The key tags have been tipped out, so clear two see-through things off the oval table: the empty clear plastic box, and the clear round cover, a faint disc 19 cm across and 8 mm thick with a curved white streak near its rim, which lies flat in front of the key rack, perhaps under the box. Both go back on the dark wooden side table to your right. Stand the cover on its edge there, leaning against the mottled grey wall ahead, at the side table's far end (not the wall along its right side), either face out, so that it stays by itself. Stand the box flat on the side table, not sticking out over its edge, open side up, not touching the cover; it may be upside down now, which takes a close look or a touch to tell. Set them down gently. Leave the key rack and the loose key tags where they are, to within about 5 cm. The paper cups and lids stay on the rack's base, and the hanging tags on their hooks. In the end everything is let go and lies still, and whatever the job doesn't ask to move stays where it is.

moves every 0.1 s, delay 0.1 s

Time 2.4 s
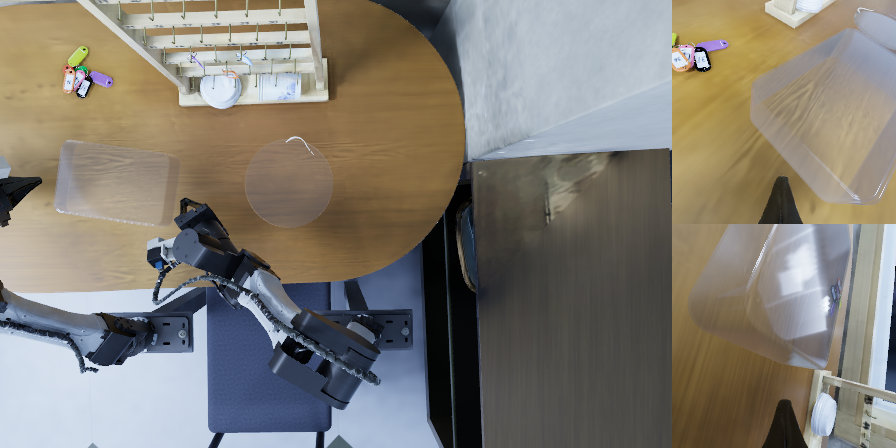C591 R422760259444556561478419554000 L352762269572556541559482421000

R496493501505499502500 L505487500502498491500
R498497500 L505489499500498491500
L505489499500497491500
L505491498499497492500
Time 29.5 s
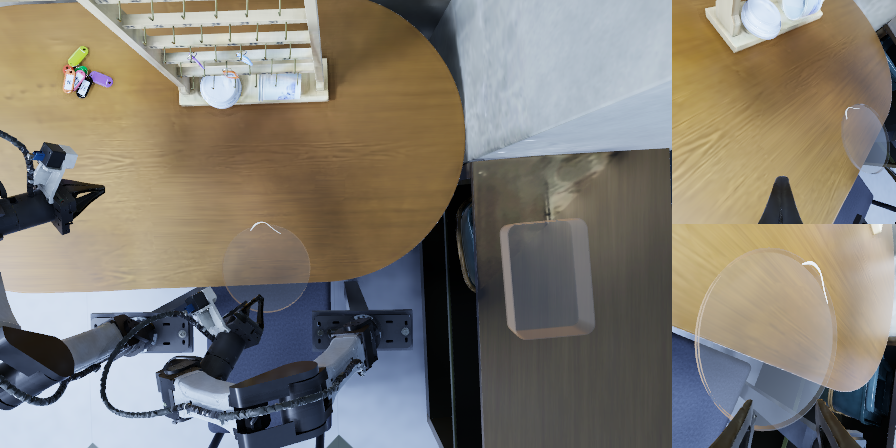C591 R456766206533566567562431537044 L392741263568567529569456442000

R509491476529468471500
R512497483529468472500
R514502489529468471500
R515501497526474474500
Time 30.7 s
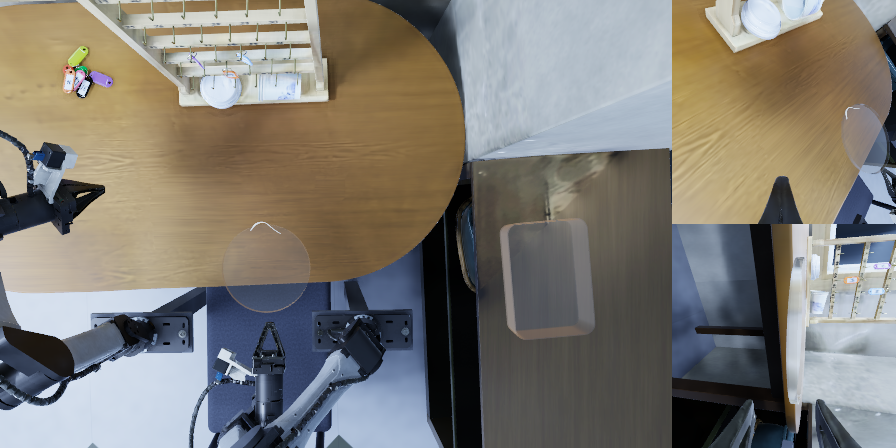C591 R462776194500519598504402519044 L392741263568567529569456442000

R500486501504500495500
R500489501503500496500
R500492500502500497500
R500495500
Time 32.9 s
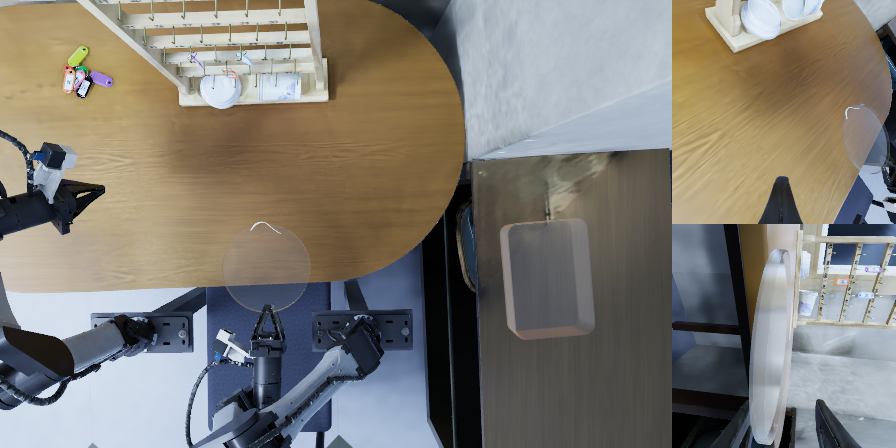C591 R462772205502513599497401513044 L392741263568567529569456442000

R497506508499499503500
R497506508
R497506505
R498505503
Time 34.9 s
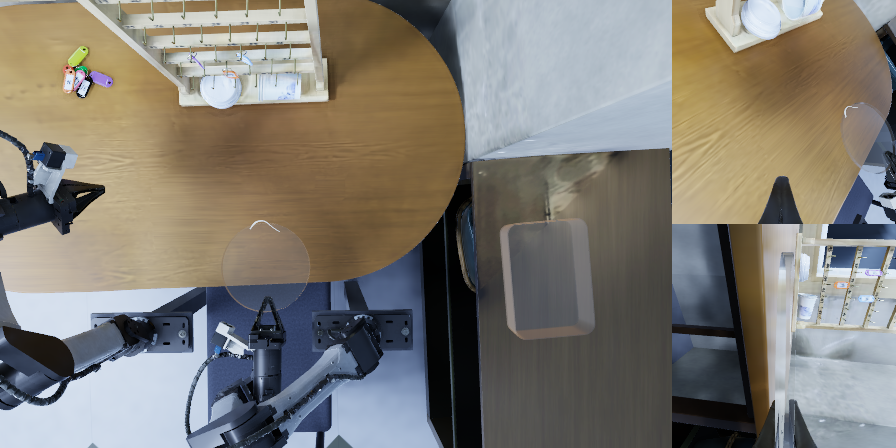C591 R462772208501513599497401513008 L392741263568567529569456442000

R481461489493501506493
R467453481491502506493
R454454475489503505493
R450456474488503503493
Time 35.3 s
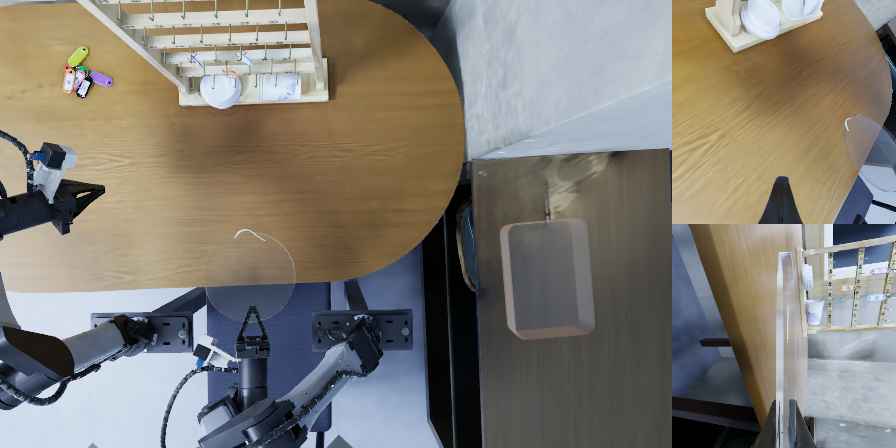C591 R452765203497526597515404526008 L392741263568567529569456442000

R452451479486502505493
R454444484484500508493
R463433498483499516493
R468427509483498522493
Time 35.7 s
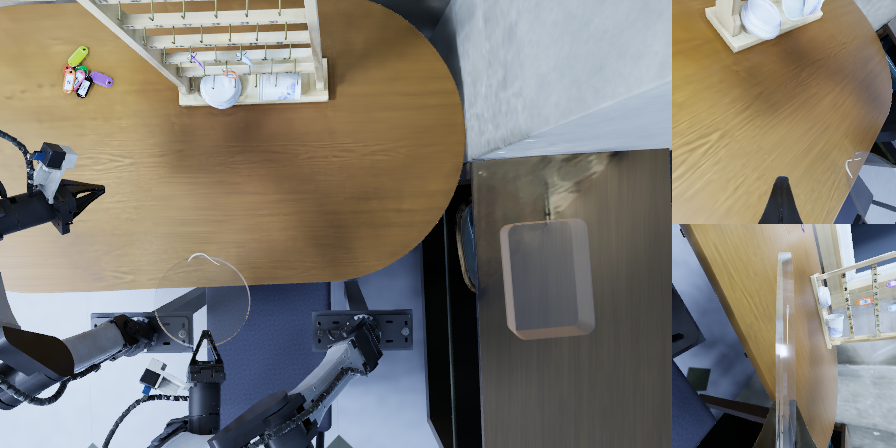C591 R432752194492544589533417544008 L392741263568567529569456442000

R482431528487500530493
R489437540491501536493
R505452554498506539493
R516463562503510539493
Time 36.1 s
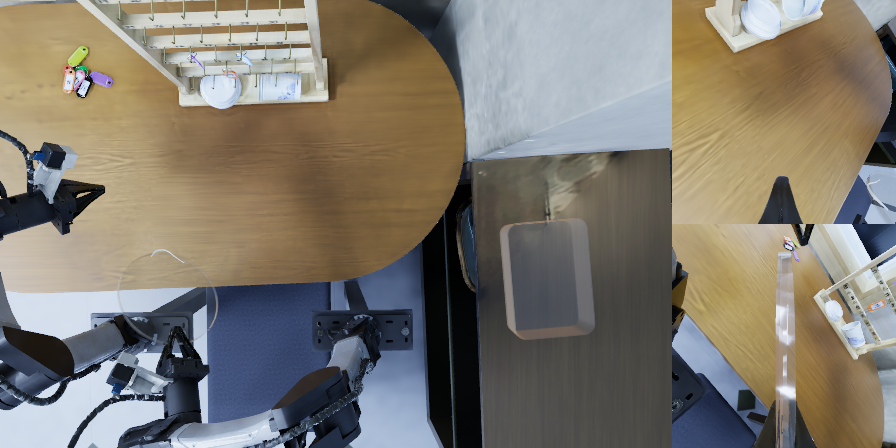C591 R428729206474553581563446555008 L392741263568567529569456442000

R526476565508515537493
R532482564511518536493
R540489560513522533493
R546493557514524531493
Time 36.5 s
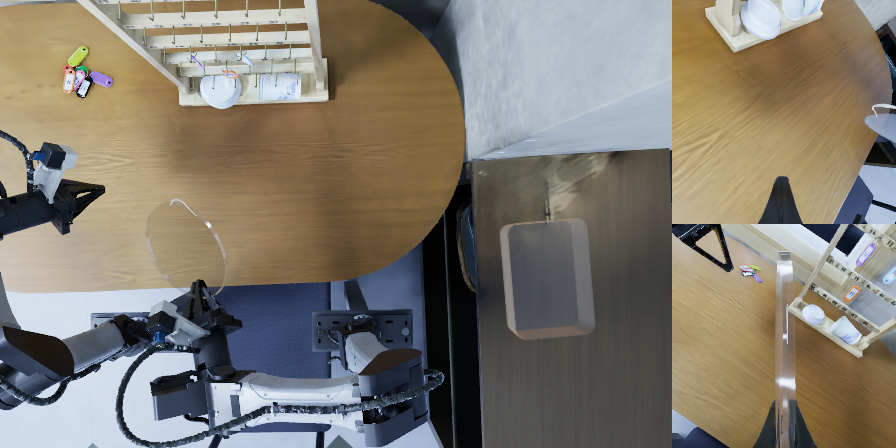C591 R440727224474541587584465542008 L392741263568567529569456442000

R553496552515526528493
R559500548515528525493
R564500542515529522493
R567502537515530520493
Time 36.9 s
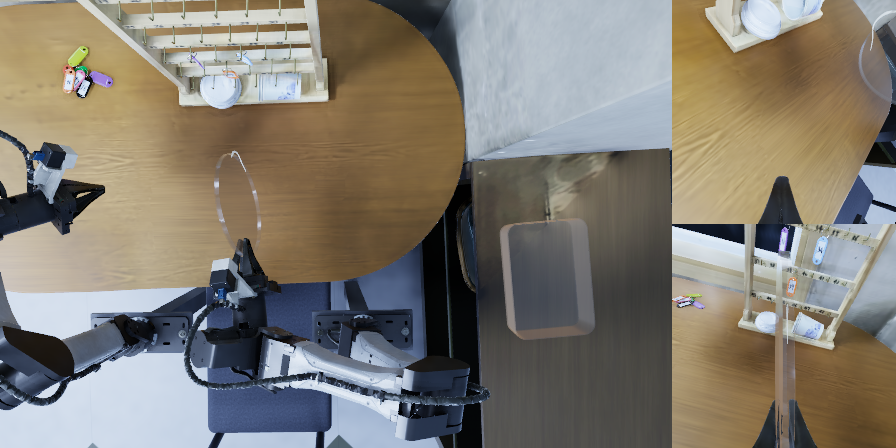C591 R459732241492525596597482513008 L392741263568567529569456442000

R571502531514532517493
R574503526514533515493
R576501520513534512493
R579502516512535509493
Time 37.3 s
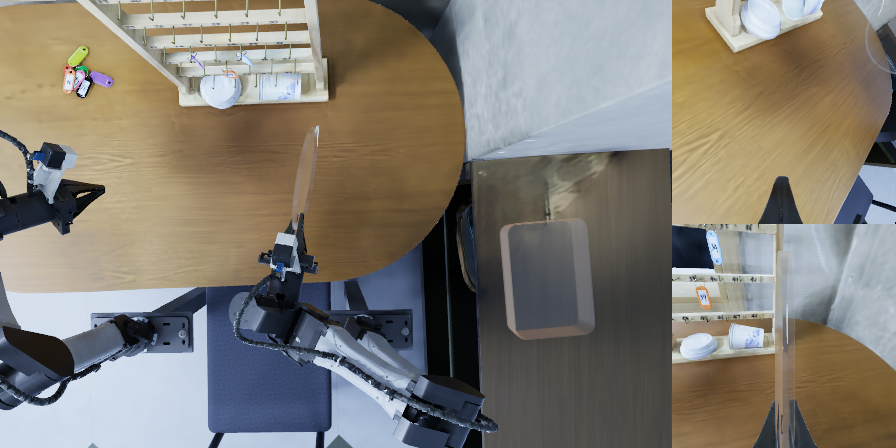C591 R483736251523514596597494477008 L392741263568567529569456442000

R580498512511536507493
R581496509509538505493
R581494509506539502493
R580493510504539499493
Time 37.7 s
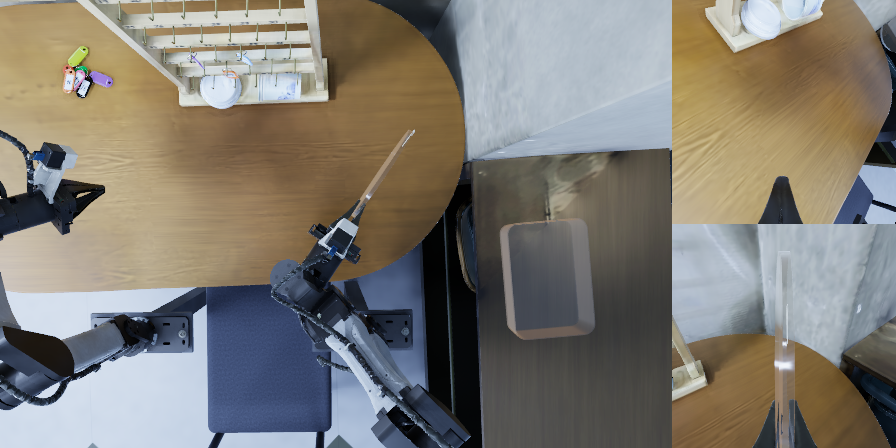C591 R511738256561509579579501439008 L392741263568567529569456442000

R579492513501537498493
R576487517500535498493
R572484522501530500493
R569488523499526500493
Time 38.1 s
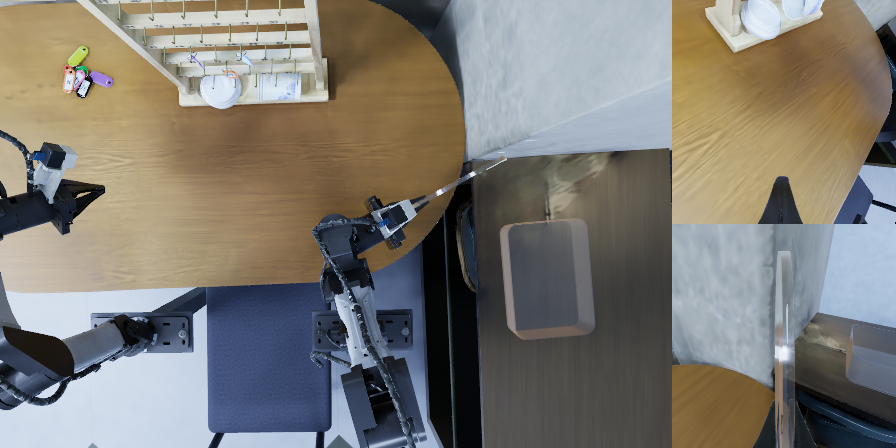C591 R540738258590508543543495410008 L392741263568567529569456442000

R568495523495522500493
R569500523493521500493
R556501521494516500493
R543501518495511500493
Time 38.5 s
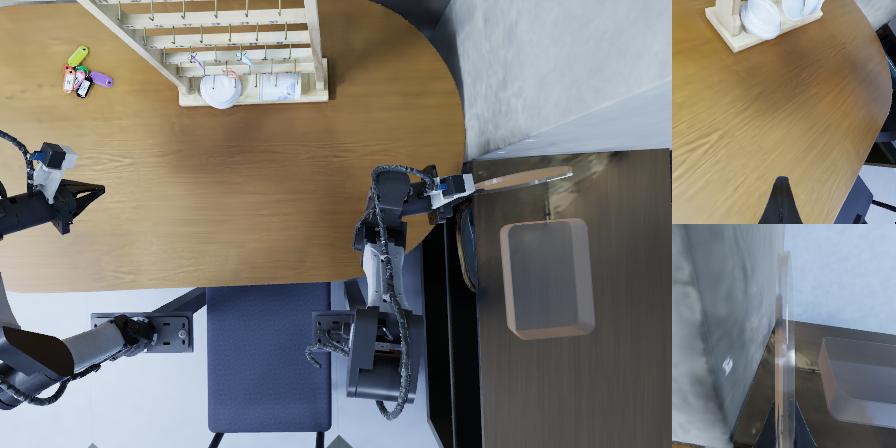C591 R564737263599509513514489402008 L392741263568567529569456442000

R522501512497505500493
R509500509
R502500506
R501500506
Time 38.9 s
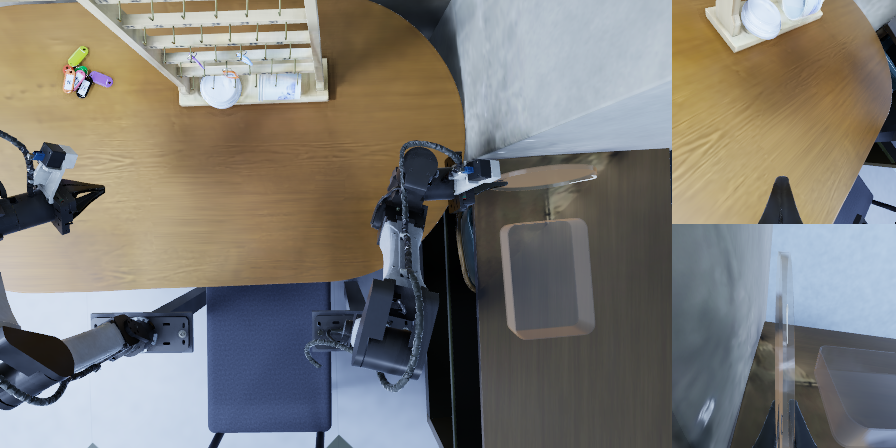C591 R572738265599509505506486401008 L392741263568567529569456442000

R501500506
R501500506
R501500505
R500501504
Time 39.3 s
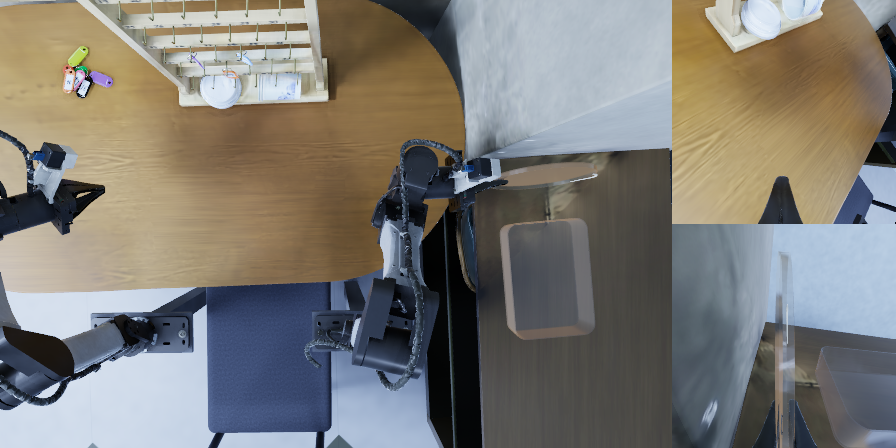C591 R572737266599509505506486401008 L392741263568567529569456442000

R500501502
hold
hold
hold
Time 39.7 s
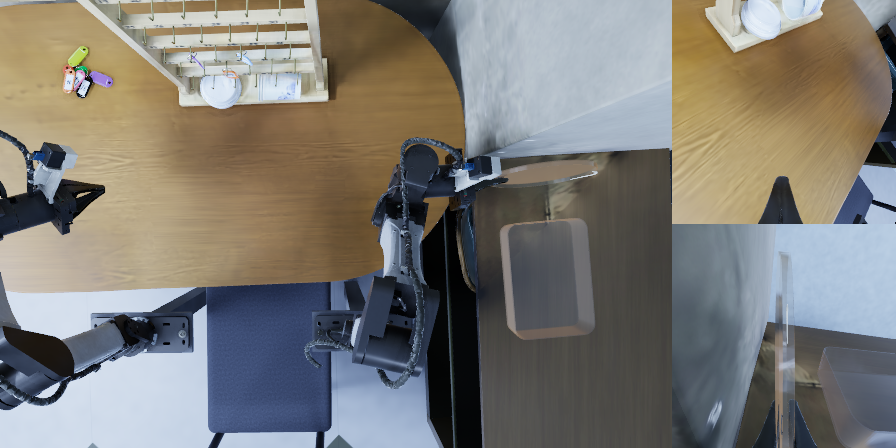C591 R572738267599509506507485401008 L392741263568567529569456442000

hold
R500506502499500500493
R500512505497500499493
R500517508496500499493
R501516508496500498493
R501509508497500497493
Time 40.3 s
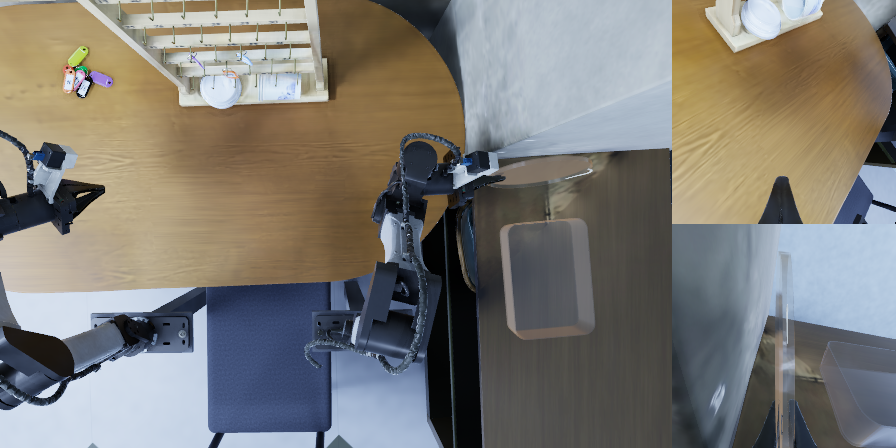C591 R572743268599510505507480402008 L392741263568567529569456442000

R500506508496500497493
R499506508492500498493
R498506508490499499493
R498505505491499500493
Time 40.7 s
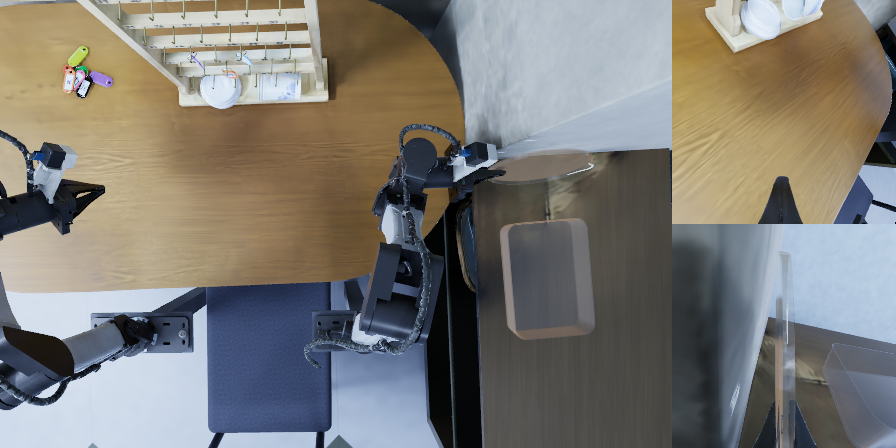C591 R573744271600507504505476403008 L392741263568567529569456442000

R497505502494499500493
R497505501495499500514
R497505502496499500506
R497504502496498500500
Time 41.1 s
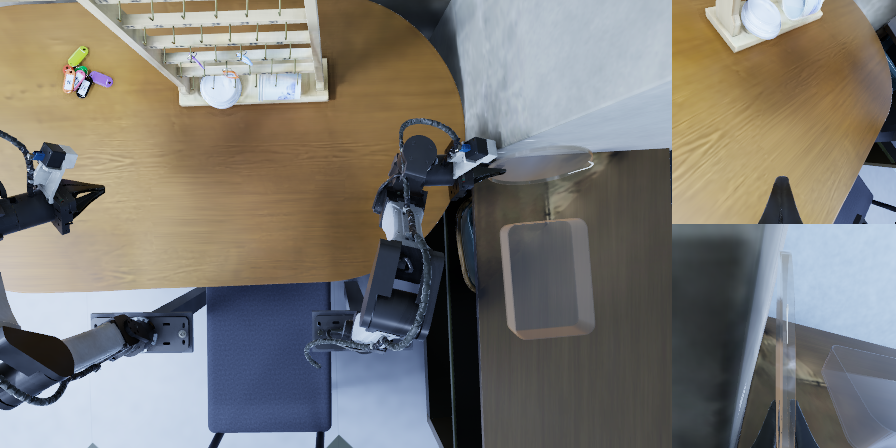C591 R573745271600507503505472404017 L392741263568567529569456442000

R497502502
R498501501
hold
hold
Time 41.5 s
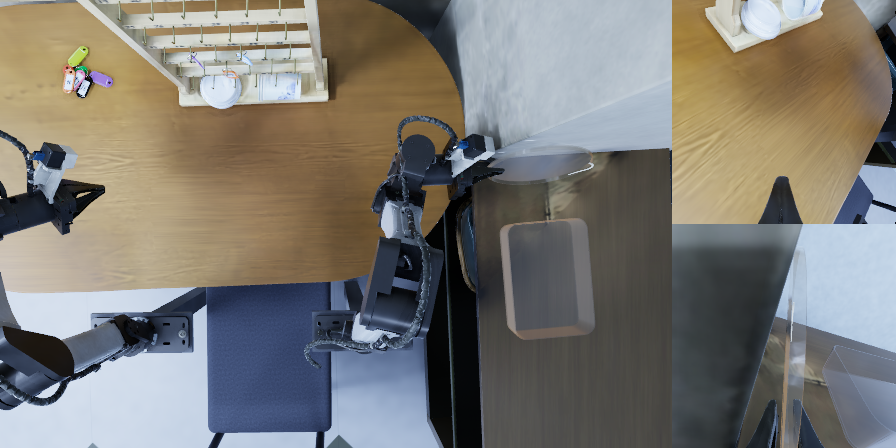C591 R573745272600507504506469405013 L392741263568567529569456442000

R500500497501500500515
R500499494501500501515
R490499494501497501508
R480496499501492501500
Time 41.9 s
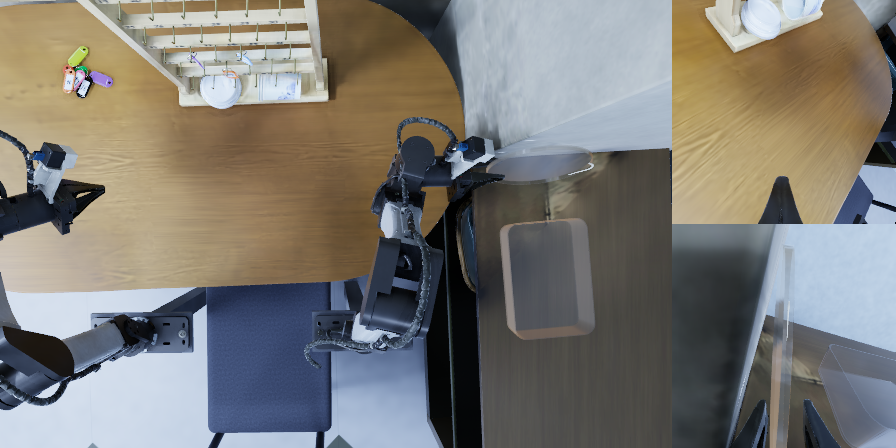C591 R573745271600507503505469405027 L392741263568567529569456442000

R471493498502490501500
R469488497503490501500
R471480490505490504500
R473474484505490507500
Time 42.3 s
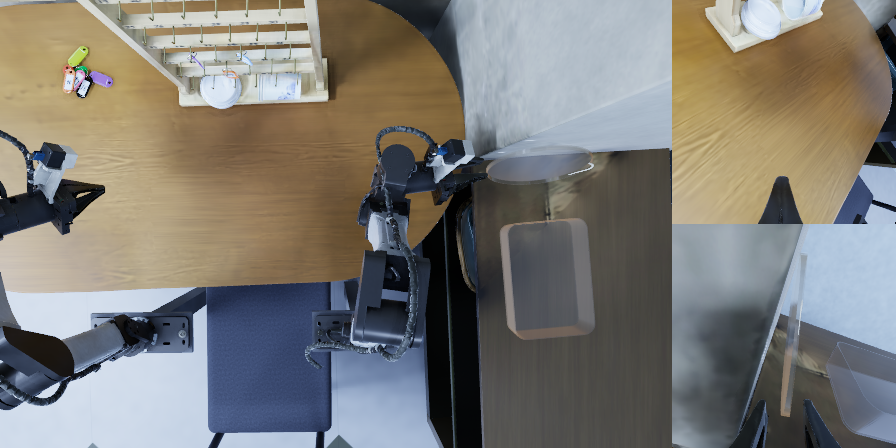C591 R562744271598508516518469407027 L392741263568567529569456442000

R478472480505491508500
R481478480504492509500
R489497484498495507500
R495509489495498505500
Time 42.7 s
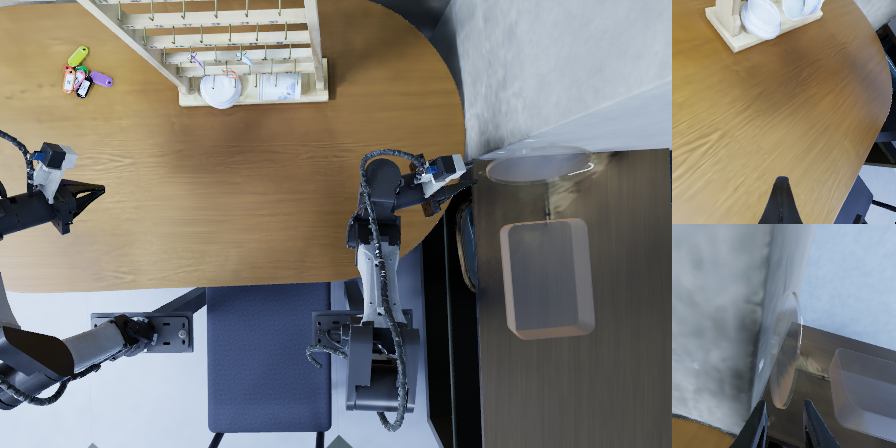C591 R556732268596512526528481406027 L392741263568567529569456442000

R499513492494500503500
R500509494496500502500
R500505495
R500504495
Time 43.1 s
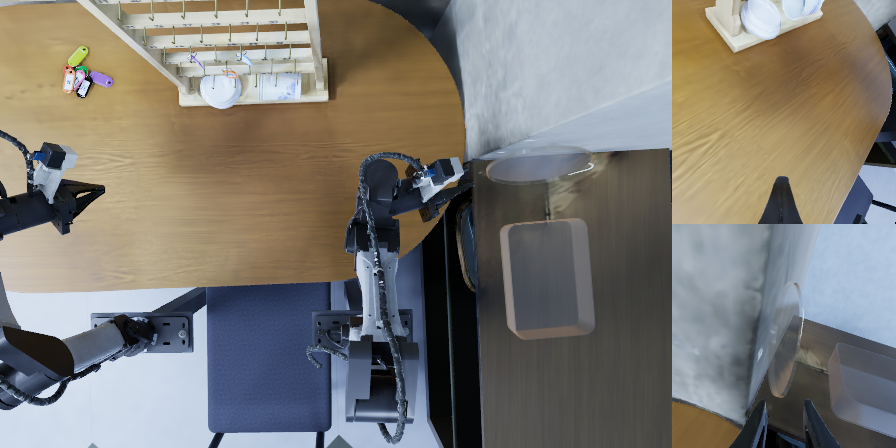C591 R555734266595516527530477407027 L392741263568567529569456442000

R501502495
R501500496
R501497498
R501496499
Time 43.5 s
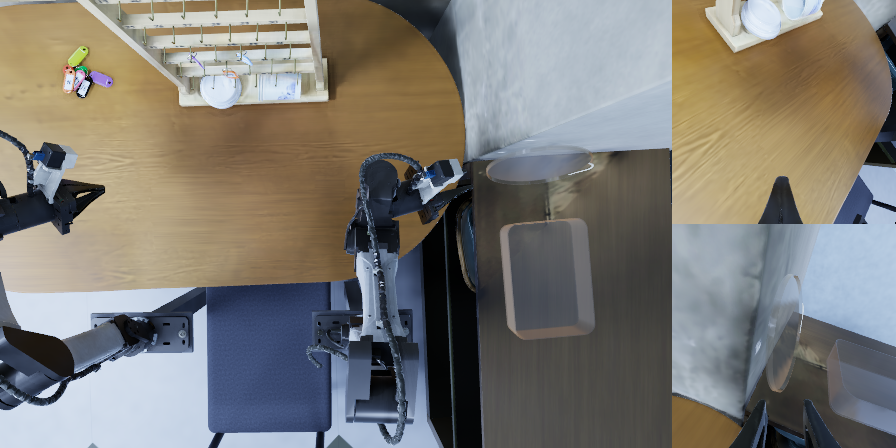C591 R555736265595517527530476408027 L392741263568567529569456442000

R501498499
R501499500
hold
hold
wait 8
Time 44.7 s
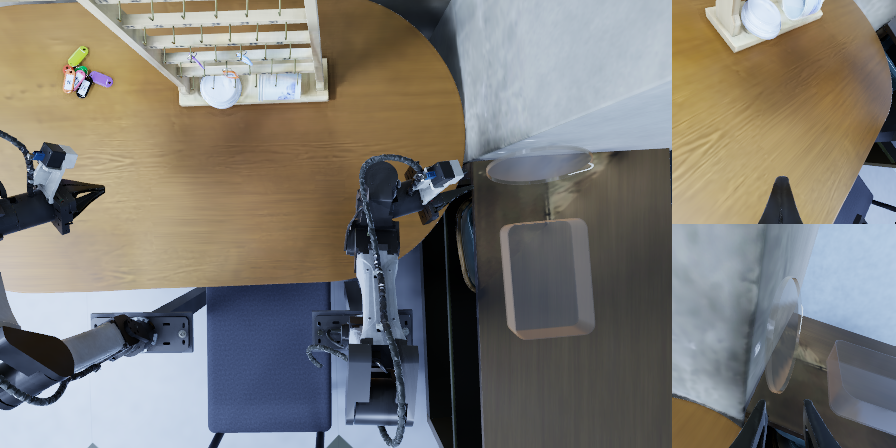C591 R555735265595517527530477407027 L392741263568567529569456442000

hold
hold
hold
hold
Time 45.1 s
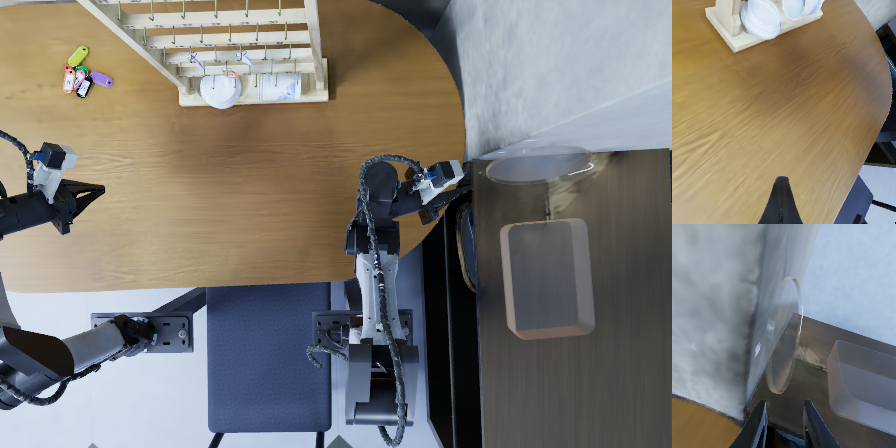C591 R555735265595517527530478407027 L392741263568567529569456442000

done
